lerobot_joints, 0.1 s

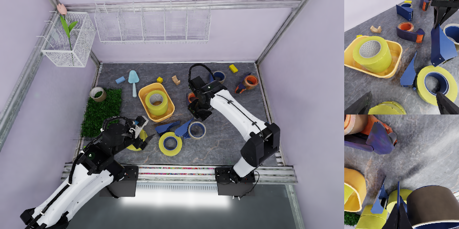R joints 32 104 91 -75 -11 79, 275 -93 137, -7 18 -98, -75 -66 -7, 3. L joints -35 37 36 -35 6 7, 194 142 193, 59 -55 -58, -70 -71 -4, 91. Camera 0 0 851, 38 3 -93, 2 -100 -3
{"right_j1.pos": 32.0, "right_j2.pos": 104.2, "right_j3.pos": 91.4, "right_j4.pos": -75.5, "right_j5.pos": -10.8, "right_j6.pos": 79.4, "right_grip.pos": 3, "left_j1.pos": -35.1, "left_j2.pos": 36.6, "left_j3.pos": 36.1, "left_j4.pos": -35.1, "left_j5.pos": 5.9, "left_j6.pos": 7.1, "left_grip.pos": 99}

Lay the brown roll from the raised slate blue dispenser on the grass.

{"right_j1.pos": 34.7, "right_j2.pos": 108.9, "right_j3.pos": 102.3, "right_j4.pos": -78.2, "right_j5.pos": -7.4, "right_j6.pos": 92.5, "right_grip.pos": 0, "left_j1.pos": -46.8, "left_j2.pos": 37.8, "left_j3.pos": 32.5, "left_j4.pos": -25.8, "left_j5.pos": -3.4, "left_j6.pos": 3.1, "left_grip.pos": 100}
